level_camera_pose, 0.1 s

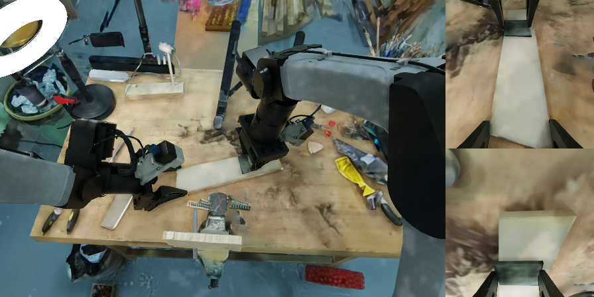R 72 547 287, -16 98 -11, 35 -5 -94, 41. L -81 556 240, 81 54 21, 26 -2 -97, 58. Camera 570, 2 87 50, 100 -2 0
R518637322484598489535495406041 L480639310581554521526498403058

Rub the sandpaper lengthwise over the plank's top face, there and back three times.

R524638321489599489535494406030 L480639310581555521526498404045
